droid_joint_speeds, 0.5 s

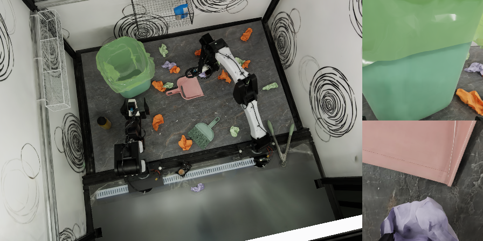R joints 17 144 136 -80 -11 -95, 460 -127 70, -3 19 -98, 93 38 5, 41. L joints -5 86 8 71 3 1, 347 268 129, 98 -13 -14, -13 -99 0, 92. Camera -103 135 1350, 24 -6 -97, -21 -98 1

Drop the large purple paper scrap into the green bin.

[0.00, 0.02, -0.01, 0.02, 0.01, 0.00, 1.00, 0.00, 0.00, 0.00, 0.00, 0.00, 0.00, 0.00]
